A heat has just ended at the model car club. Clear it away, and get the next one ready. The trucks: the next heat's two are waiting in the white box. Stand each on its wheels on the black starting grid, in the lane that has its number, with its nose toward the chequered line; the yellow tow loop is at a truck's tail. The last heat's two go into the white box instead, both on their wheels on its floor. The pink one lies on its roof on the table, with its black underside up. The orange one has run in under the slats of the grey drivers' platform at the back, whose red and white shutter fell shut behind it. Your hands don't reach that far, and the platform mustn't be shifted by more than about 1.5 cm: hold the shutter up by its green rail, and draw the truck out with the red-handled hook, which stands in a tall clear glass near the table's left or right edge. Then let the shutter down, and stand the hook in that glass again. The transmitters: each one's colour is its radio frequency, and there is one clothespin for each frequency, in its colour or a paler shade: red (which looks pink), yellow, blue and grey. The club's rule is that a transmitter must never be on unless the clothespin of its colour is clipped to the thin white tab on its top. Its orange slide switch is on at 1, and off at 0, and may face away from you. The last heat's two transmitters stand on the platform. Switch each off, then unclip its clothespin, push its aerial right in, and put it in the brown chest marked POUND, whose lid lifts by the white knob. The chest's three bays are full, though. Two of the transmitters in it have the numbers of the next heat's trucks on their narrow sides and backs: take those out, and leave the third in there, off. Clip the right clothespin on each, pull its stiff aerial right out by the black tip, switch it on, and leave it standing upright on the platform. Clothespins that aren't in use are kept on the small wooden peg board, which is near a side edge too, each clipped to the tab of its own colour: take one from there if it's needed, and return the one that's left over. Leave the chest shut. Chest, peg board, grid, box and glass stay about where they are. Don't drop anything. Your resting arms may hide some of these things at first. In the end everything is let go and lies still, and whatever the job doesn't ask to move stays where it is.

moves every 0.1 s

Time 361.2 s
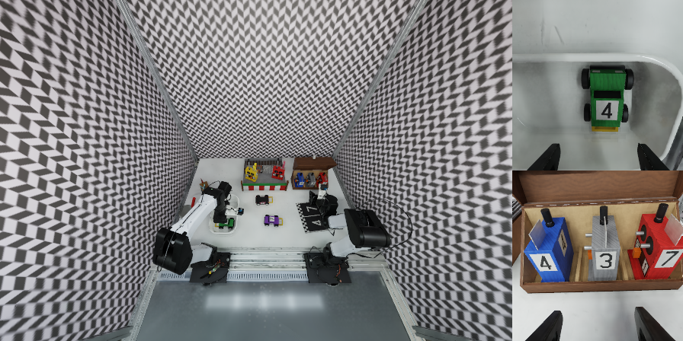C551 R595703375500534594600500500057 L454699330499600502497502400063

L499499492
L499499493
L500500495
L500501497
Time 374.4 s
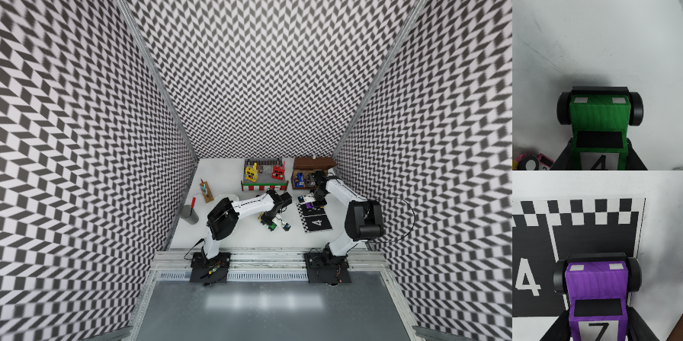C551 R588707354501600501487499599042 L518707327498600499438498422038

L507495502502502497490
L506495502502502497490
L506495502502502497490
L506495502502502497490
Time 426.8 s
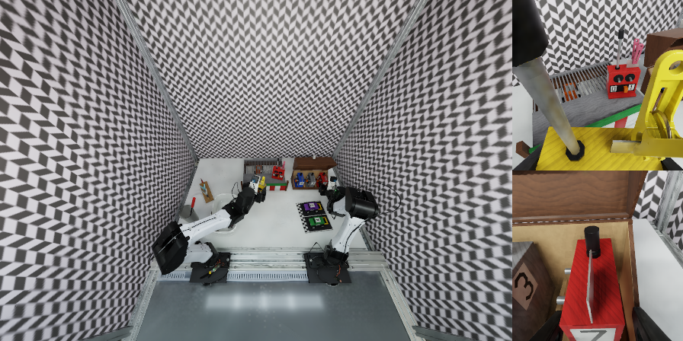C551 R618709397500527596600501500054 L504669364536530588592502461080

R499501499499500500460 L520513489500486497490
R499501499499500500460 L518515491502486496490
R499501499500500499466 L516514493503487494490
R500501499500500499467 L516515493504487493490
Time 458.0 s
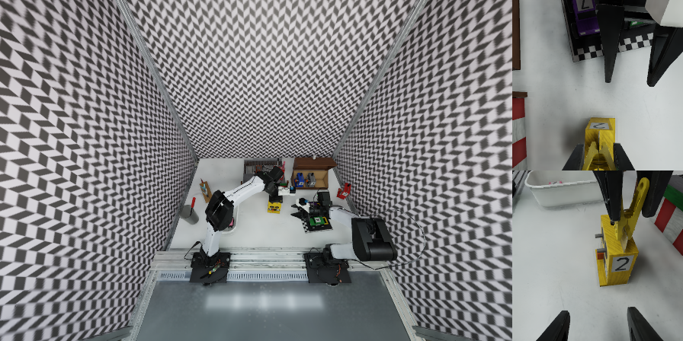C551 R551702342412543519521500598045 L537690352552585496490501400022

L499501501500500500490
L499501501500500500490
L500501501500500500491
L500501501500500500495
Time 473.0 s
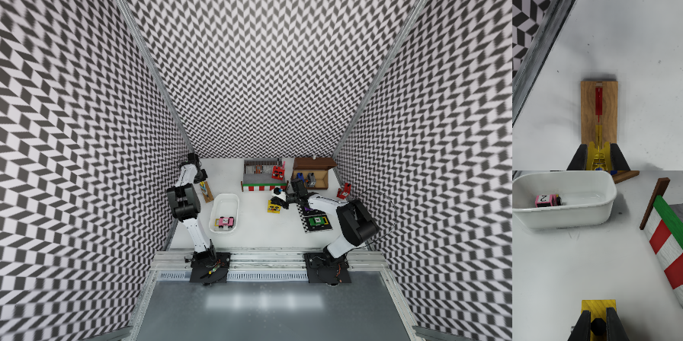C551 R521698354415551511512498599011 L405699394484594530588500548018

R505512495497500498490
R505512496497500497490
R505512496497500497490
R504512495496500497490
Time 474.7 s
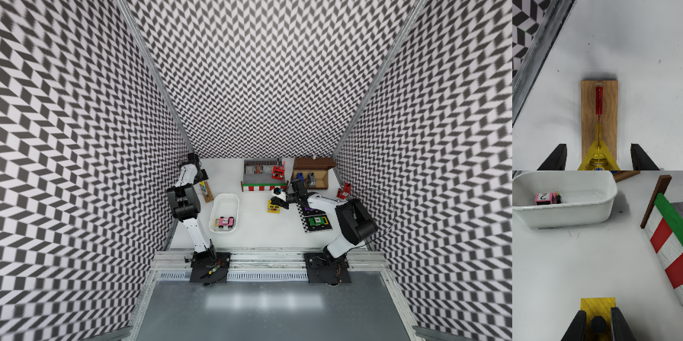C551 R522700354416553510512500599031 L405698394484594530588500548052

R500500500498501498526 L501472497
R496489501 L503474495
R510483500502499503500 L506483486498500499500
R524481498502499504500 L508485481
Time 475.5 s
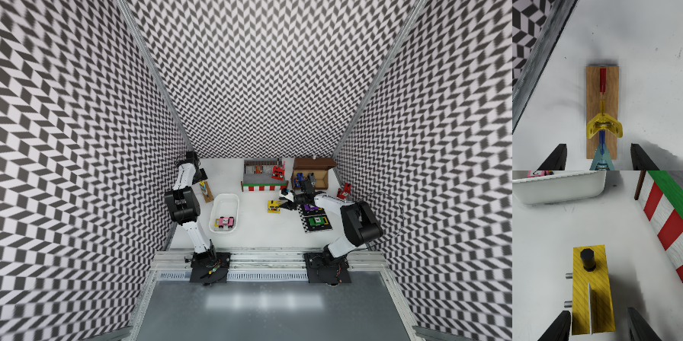C551 R536702353419558511515502599044 L407692388485595527588500548052

R526481482502495507500 L516488474
R525485477503496509500 L511488481
R520489468503495511500 L506488490
R516491466503495511500 L503490495
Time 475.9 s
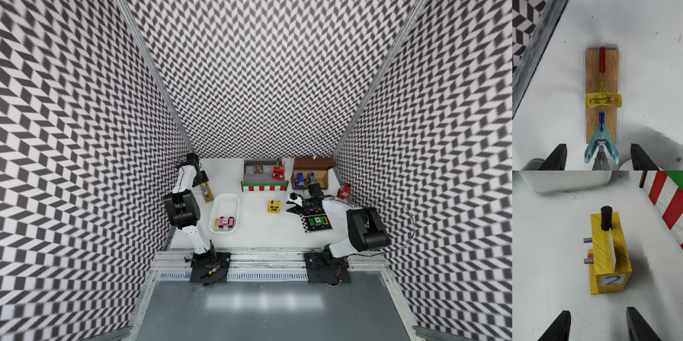C551 R546704346418556511515503599044 L410691383485595526588500548052

R512491474504495513500 L503492495
R509491482506496514500 L503492495
R500495494505496515511 L503492496
R492497506505497516511 L502494498
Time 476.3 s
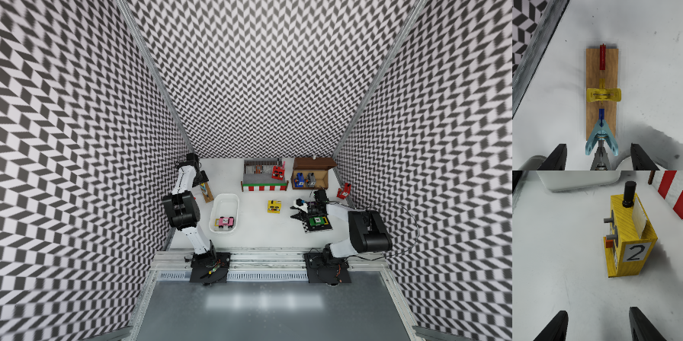C551 R551708341414550510514504599051 L410689382485595527587500548052

R485495519506497515516 L502497499
R484491522506498514510
R484486521506498512506
R485483520505498511500
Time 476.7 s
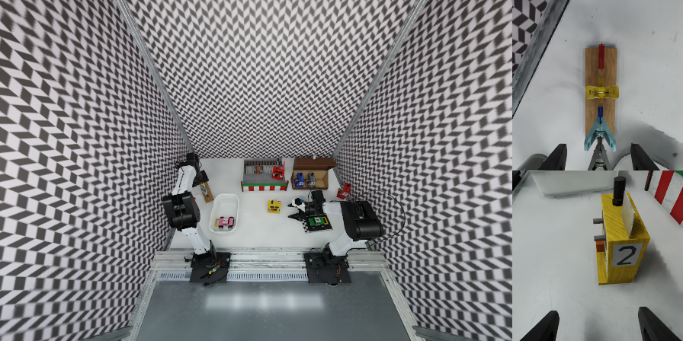C551 R548712345411544510513503599064 L411689382485595528587500549052

R486483518504498510500
R487482518504498509500
R488482517504499509500
R489482516504499508500
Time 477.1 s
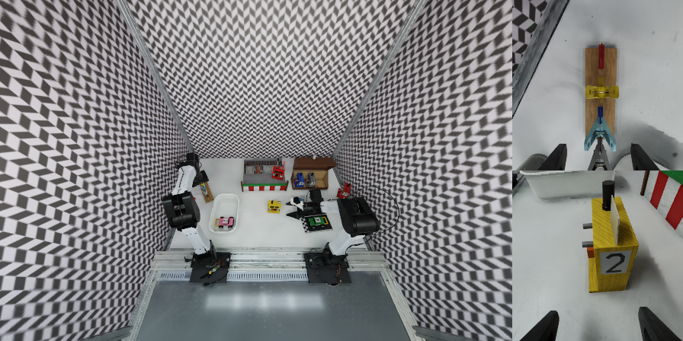C551 R546712348410542511513502599064 L411689382485595528587500549052

R489483515503498508500
R490483513503498508500
R491482511503498508500
R492481508503498507500
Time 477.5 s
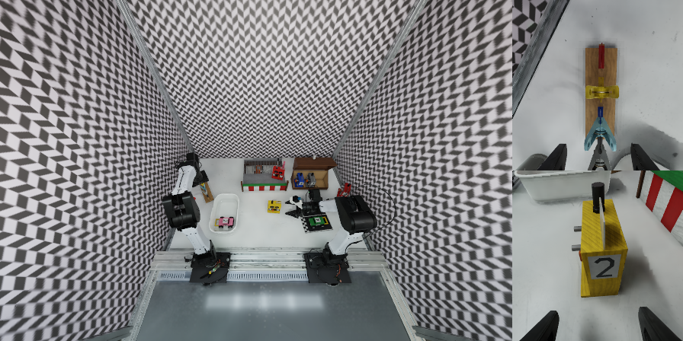C551 R545713350409540512514501599064 L411689382485595527587500549052

R493481507502498507500
R493482505502497506500
R494482505502497506500
R495485504502498505500
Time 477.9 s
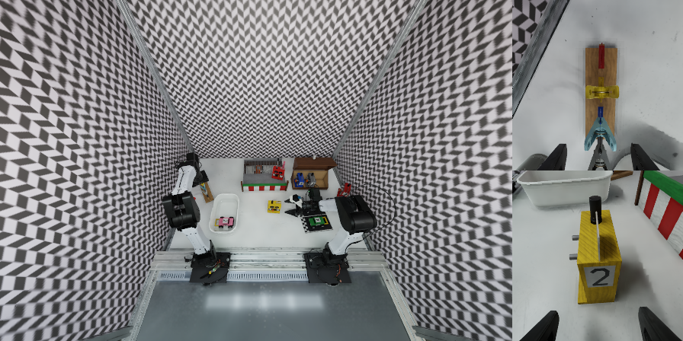C551 R544710352408537512513500599064 L411689382485595527587500549052

R497489502501498504500
R498494500
R499495501
R500498500
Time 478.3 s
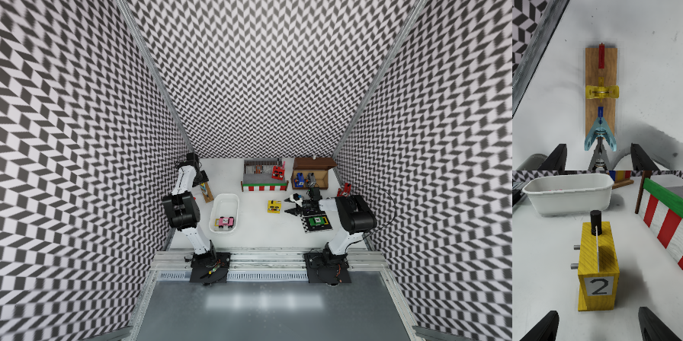C551 R543708352407534510511500599064 L411689382485595527587500549052

hold
hold
hold
R496502501 L500503500
R492503502 L500505500
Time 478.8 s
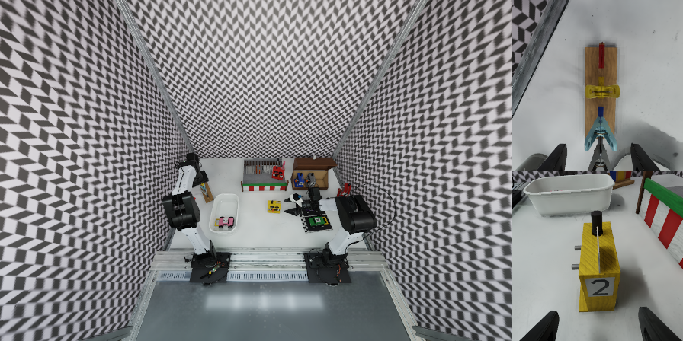C551 R543708352406534510511501599064 L411690382485595527587500549052

R485506503500499499500 L500508501501501501500
R482510505500499499500 L499509503
R483513506 L499509505504501502500
R485514509499502497500 L499507506505501502500
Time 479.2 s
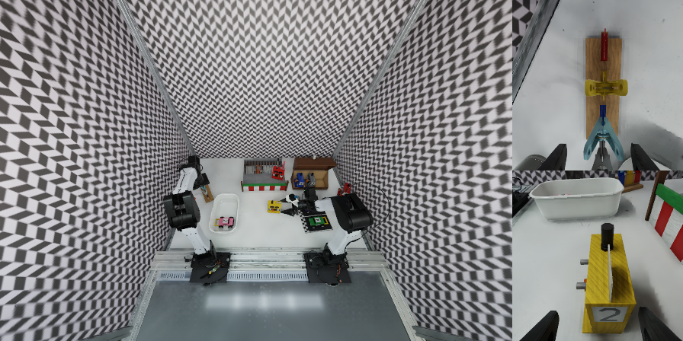C551 R536709351406533505506501600064 L411695380485596525587501548052

R487510510500503497500 L499506507506501502500
R488508510501504497500 L499505508506501502500
R493508510501504497500 L499505509506501502500
R498509509500504497500 L499505509506501502500
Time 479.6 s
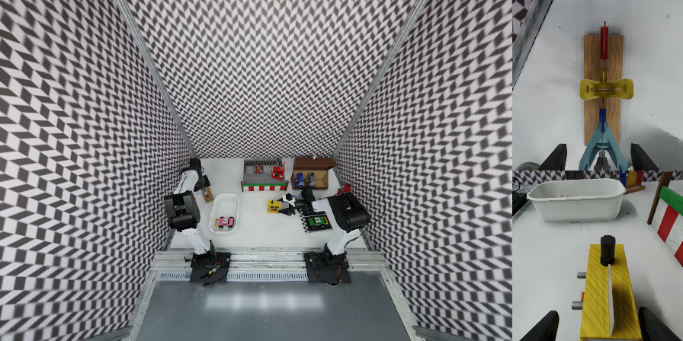C551 R532708351406533505506500600064 L411699380485595526588501548052

R501510508500504497500 L499501508506501502500
R502510507500504497500 L498497508505501502500
R502510507500504498500 L498493508505501502500
R502510506500503498500 L498492508504501501500
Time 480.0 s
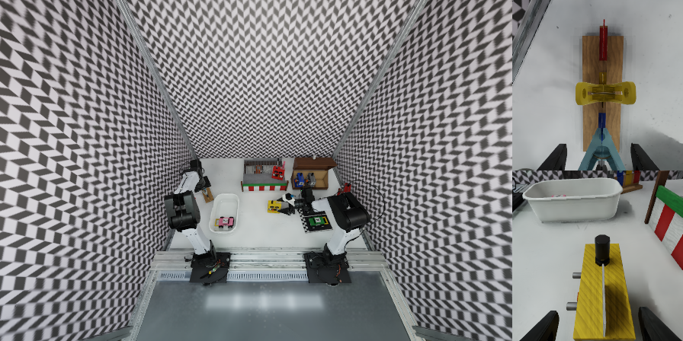C551 R532709352406533507507500600064 L411700380484595528588501548052

R502509504499503498500 L498493507504501501500
R502505503 L499493506503501501500
R501502502500501499460 L499493506503501501500
R501502500500500499460 L499494505
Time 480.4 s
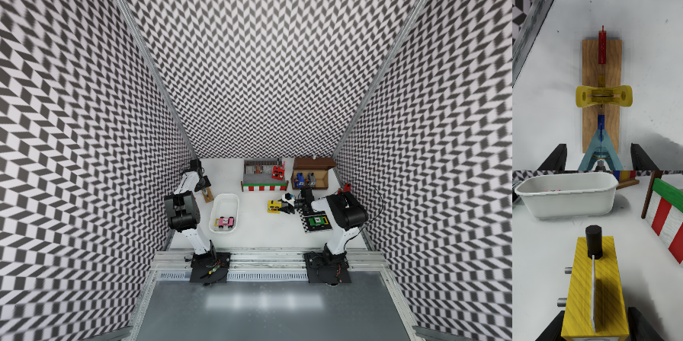C551 R533711353407535508509500600040 L411700381484594529588500548052

R501501499500500500460 L499496504
R501501499500500500467 L499497503
R501501499500500500467 L499497503
R501501499500500500467 L500497502
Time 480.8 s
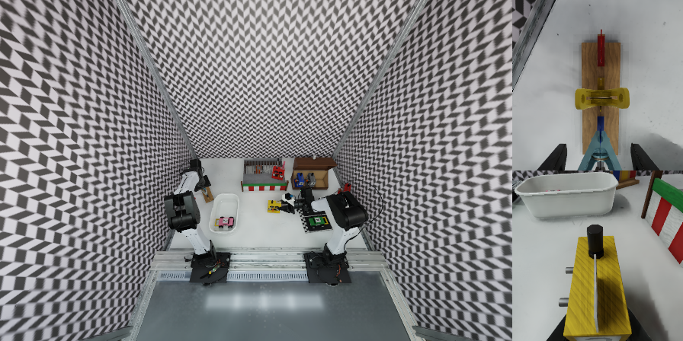C551 R533711353407535508509500600034 L411699382484594530588500548052

L500498502501500500495
L500499501500500500495
L500500500500500500490
L500500500500500500490
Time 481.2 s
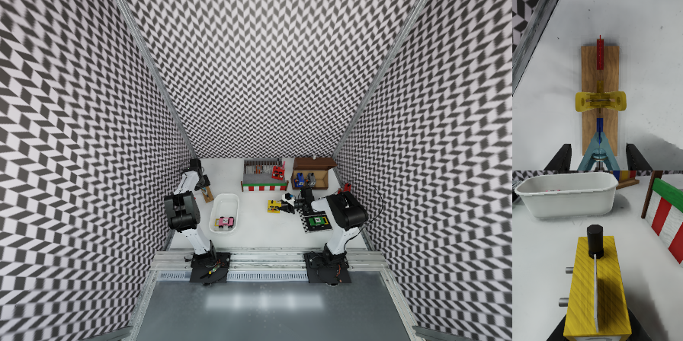C551 R533711353407535508509500600034 L411698382483594531588500547042

L500501499500500500490
L500501499500500500490
L500501499500500500490
L500501499500500500490
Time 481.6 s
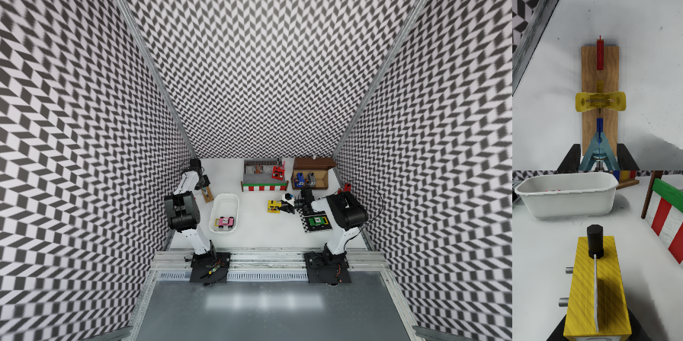C551 R533711353407535508509500600034 L411698382483594531588500547028

L500502499499500500490
L501502499499500500490
L501502498499500500490
L500502498499500500490
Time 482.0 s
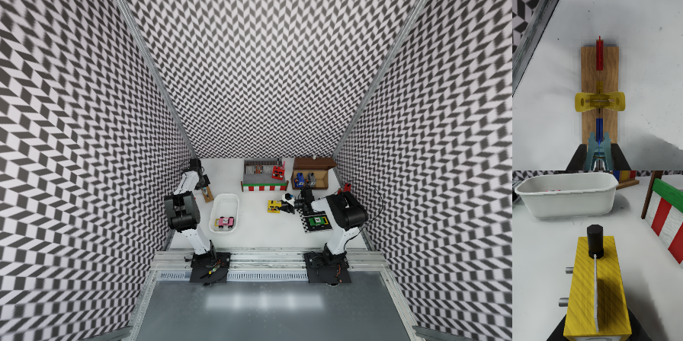C551 R533711353407535508509500600034 L411698382483594531588500547018

L500502498499499500491
L500502498499499500495
L500502498499499500495
L500502499499500499495
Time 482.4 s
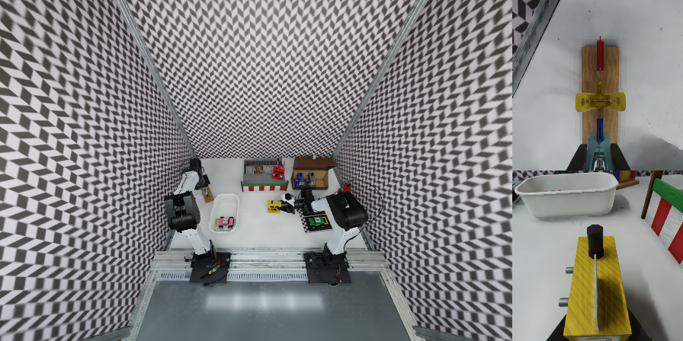C551 R533711353407535508509500600034 L411698382483593531588500547018

L501502498499500499505
R500486499 L501502499
R500471499 L500502499
R500470499 L501502499
R505458504502503501490 L501502499
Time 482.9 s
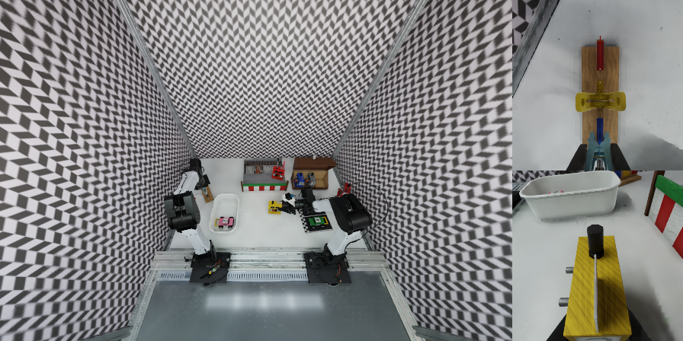C551 R533708351407537507510505599034 L411698382483594531588500547018

R510449509504506502490 L501502499
R511449511505507502490
R517448513505510503490
R523452513504513503490
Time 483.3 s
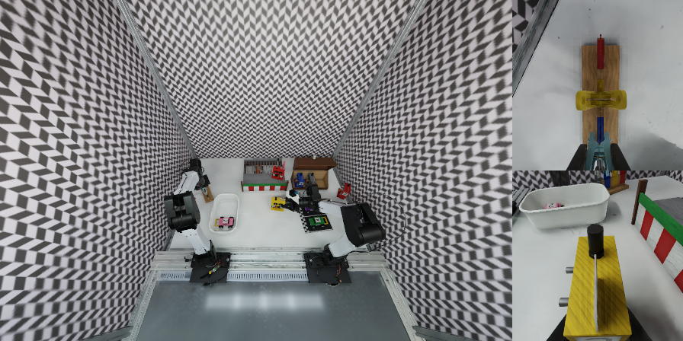C551 R538698353409537516518503598034 L411698382483594531588500547018

R528453513503516502490
R530452511504517502490 L500496500
R530454508503517502490 L500491500
R529457508502516502490 L500487501
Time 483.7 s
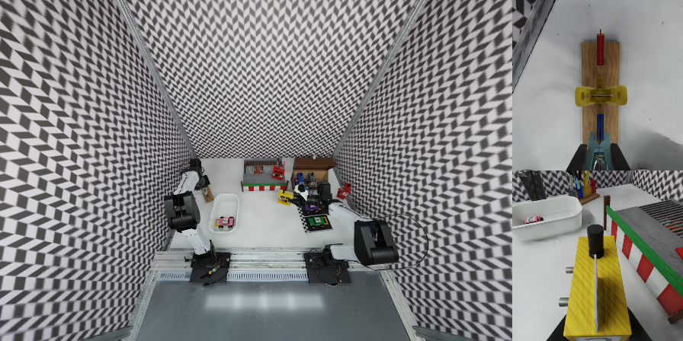C551 R549687356413537533536501593034 L411698381484594529588500547018

R530458508501517502490 L499480502
R531457508501517502490 L499475502
R531454509503517502490 L499474501
R536448512505520502490 L500462500
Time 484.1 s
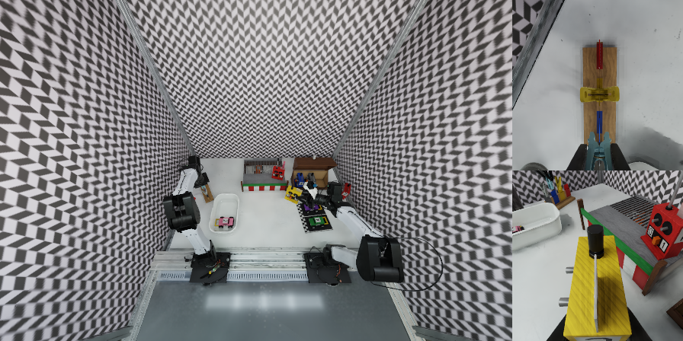C551 R559681357421539547553504585034 L411692382484594530588500547018

R541442514506522501490 L500452499
R544448515507524501490 L500460499
R545456515507524500490 L500477496
R531467511506517500490 L501497492
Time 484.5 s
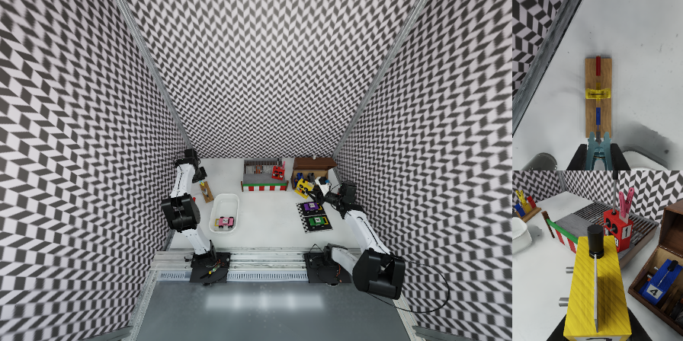C551 R574673360435539565572504569034 L411681383483593532588500547018

R532478511506517500490 L501501493
R535483512507519500490 L501499497
R530483510509516499490 L500498499
R532490511510517498490
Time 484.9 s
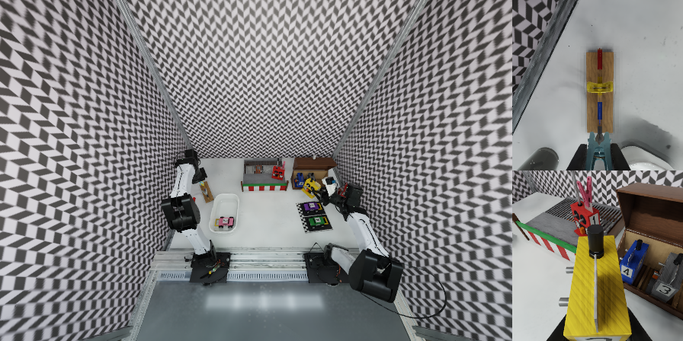C551 R584676361447542574583507555034 L411682382484594530588500547018

R532494513511517498490 L500498500
R534496514511517497490 L500498501
R537496516512519497490 L500498501
R538495518513519496490 L500498501
